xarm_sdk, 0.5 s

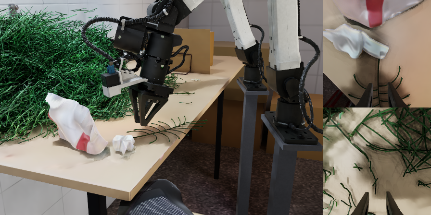R 355 -121 85, 8 -12 -99, -81 -58 1, 26. L 344 285 95, 24 17 -95, 58 -82 0, 22. Camera 247 984 337, 7 -95 -29, -100 -7 0
right.set_servo_cartesian([354.7, -121.4, 85.3, 179.5, -8.4, -54.3])
right.set_gripper_position(231)
left.set_servo_cartesian([344.2, 285.5, 95.2, -179.9, -17.3, 35.2])
left.set_gripper_position(202)

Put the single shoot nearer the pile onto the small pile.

right.set_servo_cartesian([356.5, -125.1, 69.8, 179.1, -11.6, -55.5])
right.set_gripper_position(235)
left.set_servo_cartesian([344.5, 285.5, 95.4, -179.9, -17.3, 35.2])
left.set_gripper_position(193)
